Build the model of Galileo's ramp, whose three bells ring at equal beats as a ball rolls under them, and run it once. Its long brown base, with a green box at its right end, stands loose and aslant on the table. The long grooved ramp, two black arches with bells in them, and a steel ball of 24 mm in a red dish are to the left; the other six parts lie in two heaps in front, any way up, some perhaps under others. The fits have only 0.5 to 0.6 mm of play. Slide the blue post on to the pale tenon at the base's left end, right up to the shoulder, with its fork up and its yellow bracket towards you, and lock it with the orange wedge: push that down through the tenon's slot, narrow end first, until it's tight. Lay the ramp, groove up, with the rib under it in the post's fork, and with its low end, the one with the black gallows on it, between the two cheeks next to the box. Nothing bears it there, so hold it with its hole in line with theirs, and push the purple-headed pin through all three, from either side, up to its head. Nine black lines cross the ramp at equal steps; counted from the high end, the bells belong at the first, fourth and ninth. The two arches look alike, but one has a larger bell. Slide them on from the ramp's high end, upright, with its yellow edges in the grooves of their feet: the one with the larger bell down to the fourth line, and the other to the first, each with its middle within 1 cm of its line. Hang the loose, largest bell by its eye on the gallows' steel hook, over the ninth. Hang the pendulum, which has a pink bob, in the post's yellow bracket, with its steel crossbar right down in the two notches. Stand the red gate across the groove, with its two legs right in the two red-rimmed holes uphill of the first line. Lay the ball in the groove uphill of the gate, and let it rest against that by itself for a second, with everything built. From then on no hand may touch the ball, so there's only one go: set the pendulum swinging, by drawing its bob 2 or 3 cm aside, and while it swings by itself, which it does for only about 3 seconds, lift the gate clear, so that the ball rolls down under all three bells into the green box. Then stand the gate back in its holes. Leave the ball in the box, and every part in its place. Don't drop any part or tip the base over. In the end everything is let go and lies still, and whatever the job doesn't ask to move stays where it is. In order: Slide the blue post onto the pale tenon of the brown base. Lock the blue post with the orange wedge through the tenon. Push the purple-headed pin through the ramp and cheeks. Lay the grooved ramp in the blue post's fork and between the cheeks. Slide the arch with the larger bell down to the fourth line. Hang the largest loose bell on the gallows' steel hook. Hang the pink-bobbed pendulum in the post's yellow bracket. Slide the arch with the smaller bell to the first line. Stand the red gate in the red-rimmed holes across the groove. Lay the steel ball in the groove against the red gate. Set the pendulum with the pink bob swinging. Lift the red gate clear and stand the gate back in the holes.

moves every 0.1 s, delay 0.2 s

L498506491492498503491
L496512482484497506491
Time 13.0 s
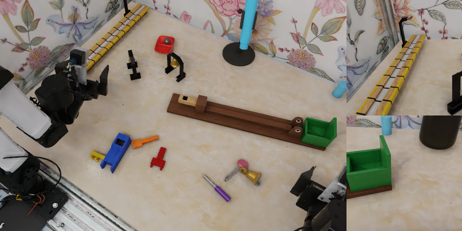C556 R590655311556529578582494444094 L440648396519508598596517480094

L497507469479497508500
L498509461474498510500
L498518464472497512500
L496525461469497514492
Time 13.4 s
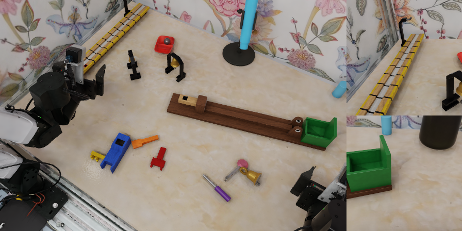C556 R590655311556529578582494444094 L441640389520513597596515478085

L495527456467498516492
L492524459471498514495
L491520457473498513491
L490518455473498512491
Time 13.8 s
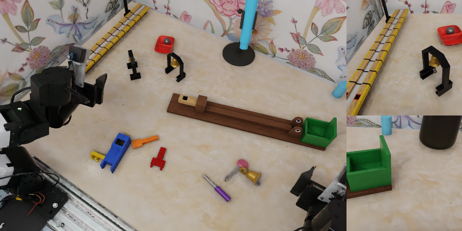C556 R590655311556529578582494444094 L444640379522534591595515471078

L491514460477497510500
L491511460478496508500
L492512458477496507500
L492510464481496507500
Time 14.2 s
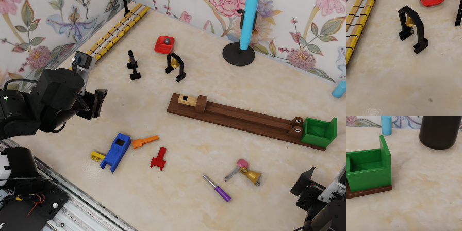C556 R590655311556529578582494444094 L447641367523555580592514464069

L495509464481496505492
L498512461479496503492
L499510464481497502495
L501513463480496502500
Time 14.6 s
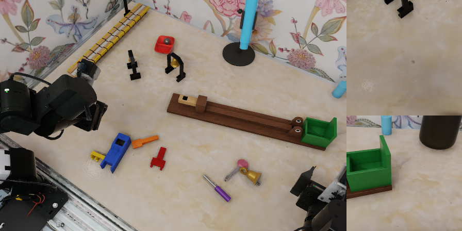C556 R590655311556529578582494444094 L449643356521570568591510461063

L502515461479496502500
L503514463481497502500
L502514466482497502500
L499514470485497502500
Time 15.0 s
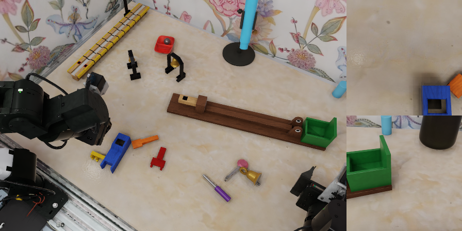C556 R590655311556529578582494444094 L453649343521583551591503458061

L499513473486497503500
L499511477489498503500
L497509482491498504500
L496507485493499504500
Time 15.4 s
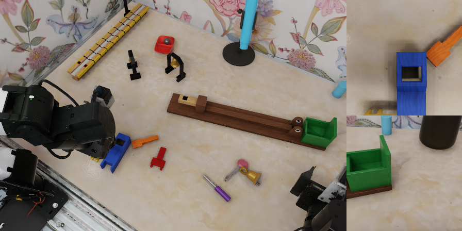C556 R590655311556529578582494444094 L455653336521589541591498459061

L495507488494499504500
L494507490495499505500
L493507491496500505500
L493507491496500505500
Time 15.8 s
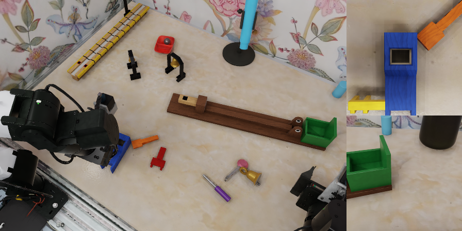C556 R590655311556529578582494444094 L456655332520592535591496459061

L493507490497500505500
L493507492497500505500
L492506495498500505500
L492504498499499505500
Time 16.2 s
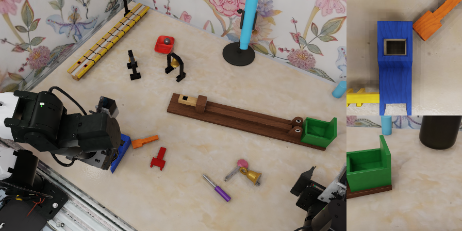C556 R590655311556529578582494444094 L456657329519593532591495459061

L491504499500499505500
L491503499500499505500
L491503499500500504500
L491502499500500504500
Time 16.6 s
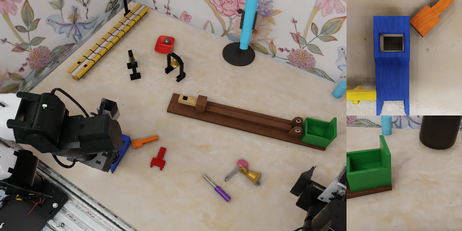C556 R590655311556529578582494444094 L457657329518593531591495459061

L492502500500500504500
L494502500500500503500
L496501500
L498501500
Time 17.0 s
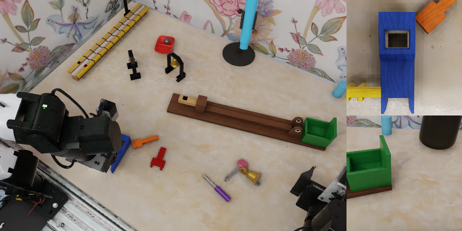C556 R590655311556529578582494444094 L455657328516594531591498459061

hold
hold
hold
L512499510500501497500
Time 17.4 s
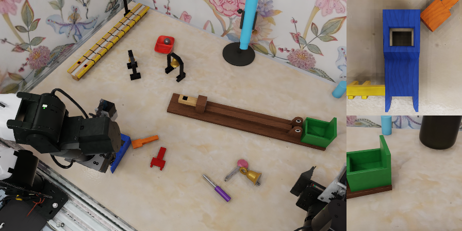C556 R590655311556529578582494444094 L454658328515594530591499459061

L523498520501501493500
L525497519501502493500
L522509519501504494500
L517520516501505496500
L513524515501504498500
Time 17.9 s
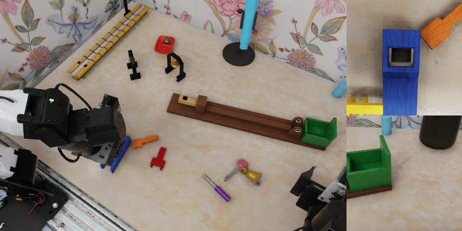C556 R590655311556529578582494444094 L458659333517594531592497460061

L511524513501503498500
L514519511501503497500
L513516511501503496500
L511511509501503496500
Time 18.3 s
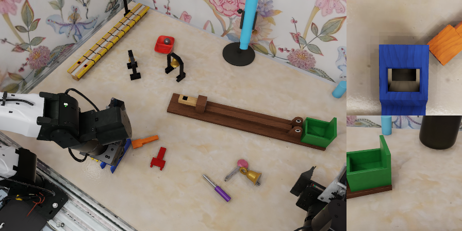C556 R590655311556529578582494444094 L458668337514594531592499460061

L510509507501502497500
L509507506501502497500
L507508506
L505507506501501498500
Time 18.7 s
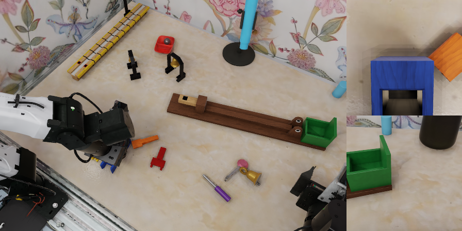C556 R590655311556529578582494444094 L459672338514594531591500459061

L505506506
L505506506500501499500
L503506506
L504504505
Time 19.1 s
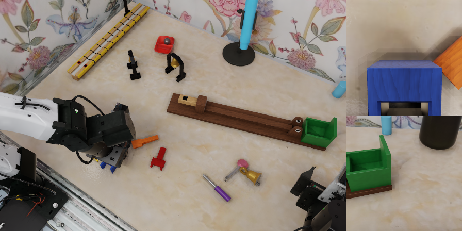C556 R590655311556529578582494444094 L458675339514594531591500459061

L504502503
L505500503
L505500503
L505500503
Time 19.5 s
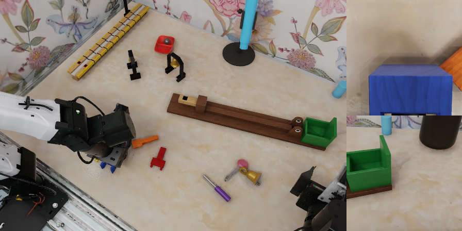C556 R590655311556529578582494444094 L458676339513594530591500459061

L504500503
L503500503
L502499502
hold
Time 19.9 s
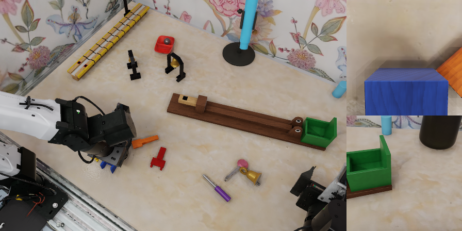C556 R590655311556529578582494444094 L459676340514594530591499459061

hold
hold
L500500500500499501460
L500500500500499501460
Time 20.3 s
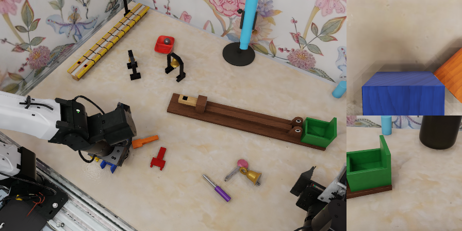C556 R590655311556529578582494444094 L459676340515594530591499458061

L500499500500499501460
L501499500500499500466
L501499500500499500466
L501499500500499500465
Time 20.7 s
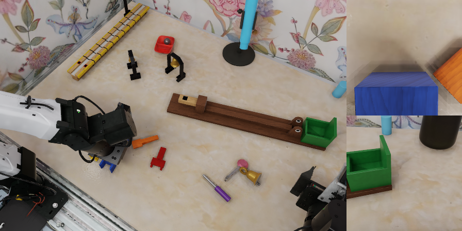C556 R590655311556529578582494444094 L459676340515594530591499458035

hold
hold
hold
hold
hold
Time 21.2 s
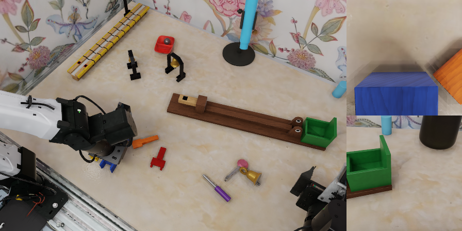C556 R590655311556529578582494444094 L459676340515594530591499459035

L497488502501498501490
L494476503501495502490
L493476509501487501490
L492479514502481499490
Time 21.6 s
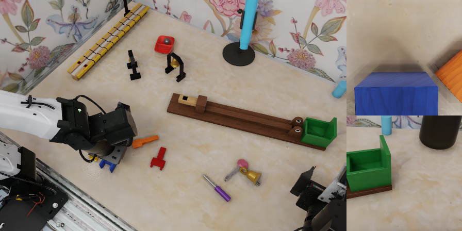C556 R590655311556529578582494444094 L459675340512595530592501460035

L487488518502475500490
L484493519502473501490
L486495519502472501490
L487495519502472500490
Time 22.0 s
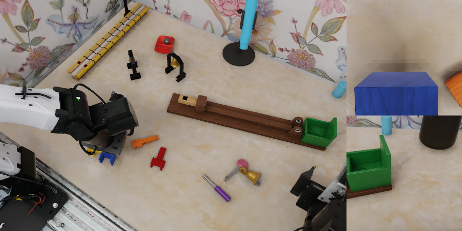C556 R590655311556529578582494444094 L457670344506595532598500480035

L490494520502472499490
L492493521503471497490
L495498520503475497490
L496503518503479497490
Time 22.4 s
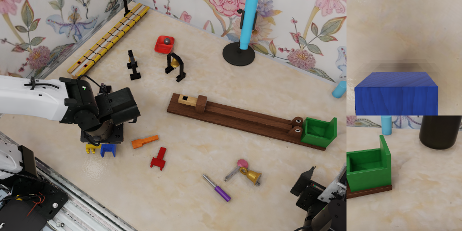C556 R590655311556529578582494444094 L454669350498595532600499508035

L497508512503486499490
L499509508503492499490
L501508506503496498490
L499508504503498499490
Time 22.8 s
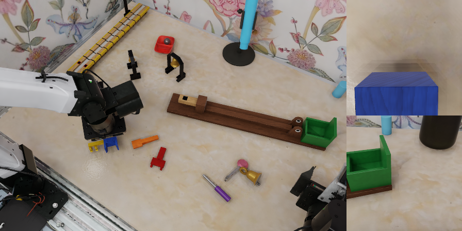C556 R590655311556529578582494444094 L453672353493595531597499525035

L495510503
L492512501501499503490
L491512501501499503490
L492510501501499503490
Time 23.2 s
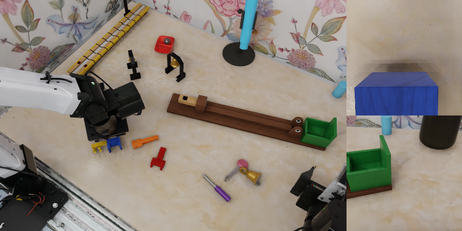C556 R590655311556529578582494444094 L454674353494595532597497526035

L492506501
L493504502
L493503502
L493503502
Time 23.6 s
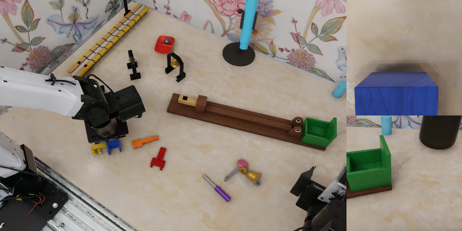C556 R590655311556529578582494444094 L454675353493595531596498526035

L493503501
L494502501
L497500501
hold
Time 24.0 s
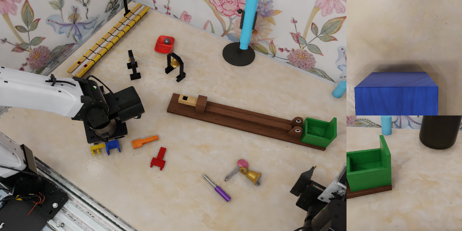C556 R590655311556529578582494444094 L452676353492594532596500527035

hold
hold
hold
L500500500500500499524
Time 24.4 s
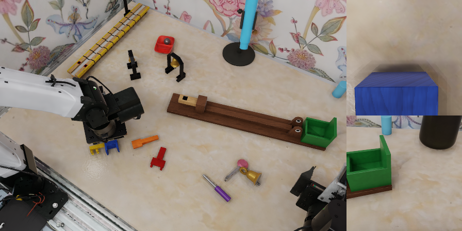C556 R590655311556529578582494444094 L452676353491594533596500527035

L500500500500500499524
L500499500500500500522
hold
hold
hold
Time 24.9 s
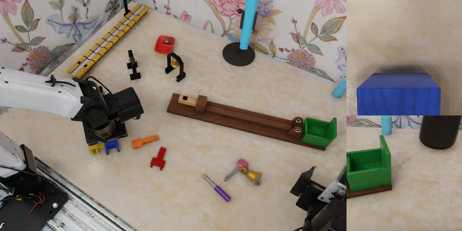C556 R590655311556529578582494444094 L452676353491594533596500527058

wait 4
L498492496499501501500
L495485493498500503500
L495478493498500503500
L496475492498500503500
L501472494499502501500
L506468496500503499500
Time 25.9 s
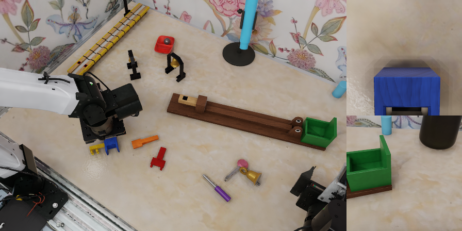C556 R590655311556529578582494444094 L451671353490594532596501528058

L505477498498524507500
L502488497496544515500
L498499496493562524500
L498501497493571527500
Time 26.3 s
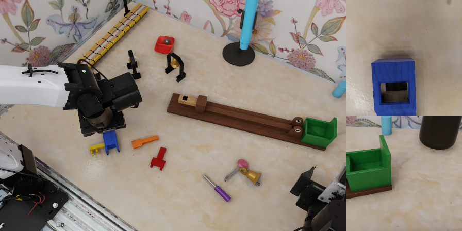C556 R590655311556529578582494444094 L453662353493594533599503513058

L500501498492576528500
L502501499492578528500
L502501499492579528500
L503501499492579528500
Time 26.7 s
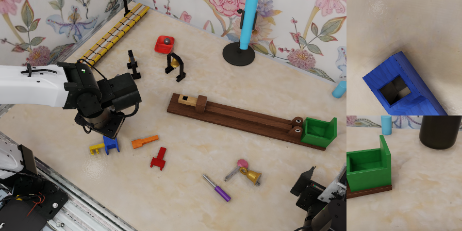C556 R590655311556529578582494444094 L452662352491594532582525449058

L503501500492580527500
L504501500492580527500
L504501499492580527500
L504501499492580527500
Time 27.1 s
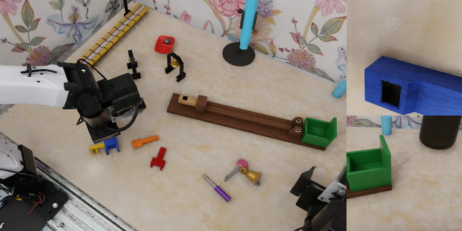C556 R590655311556529578582494444094 L452662352490594532518534408058

L504501499492580527500
L505501499491580527500
L505501498491580527500
L505501498491580527500
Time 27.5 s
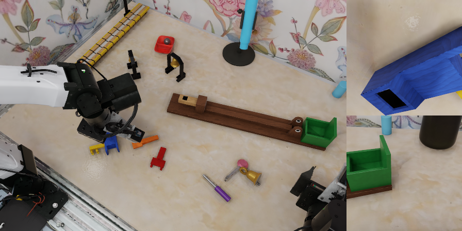C556 R590655311556529578582494444094 L452662352489594533443522421058

L502494493492556520500
L499486487493533513500
L504479486496516506500
L508476486498508500500
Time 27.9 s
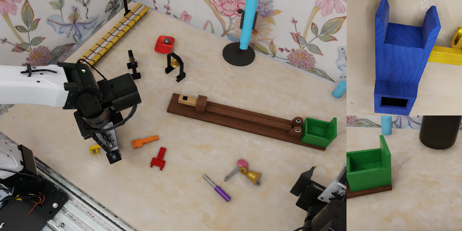C556 R590655311556529578582494444094 L451661352488593534406500465058

L506484490498505500500
L502493492497503500500
L500499495497501501500
L501500495
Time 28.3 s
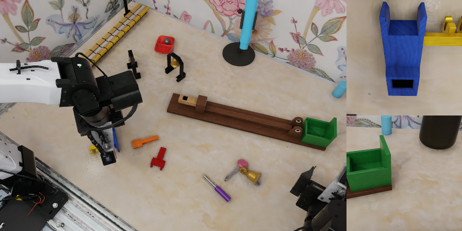C556 R590655311556529578582494444094 L453655349490593535404500471058

L503500496
L503500496
L504501496
L503501496
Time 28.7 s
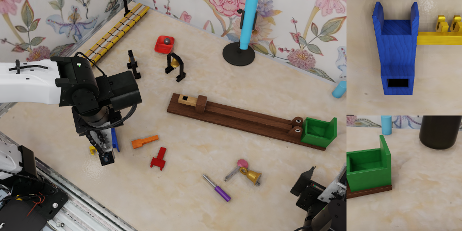C556 R590655311556529578582494444094 L453655349489593535404499471058

L502502497
L501502498
L501502499
hold
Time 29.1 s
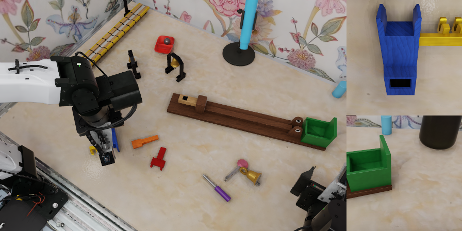C556 R590655311556529578582494444094 L453654349490593534404500472058

hold
hold
hold
hold
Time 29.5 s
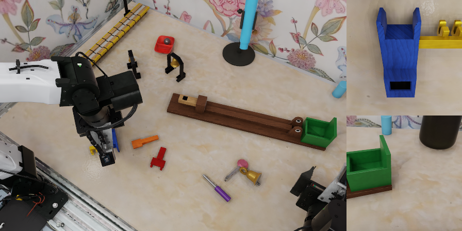C556 R590655311556529578582494444094 L453655348489594533404499472058

hold
L506508508502501497500
L512515515503501494500
L509530515502501495500
L501538511
L498535506500502500500
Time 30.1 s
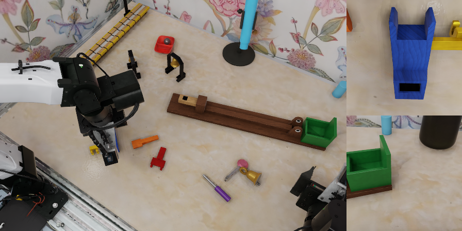C556 R590655311556529578582494444094 L456658351493593535404503472058

L499529506
L500524507
L497523507500500499500
L497517505
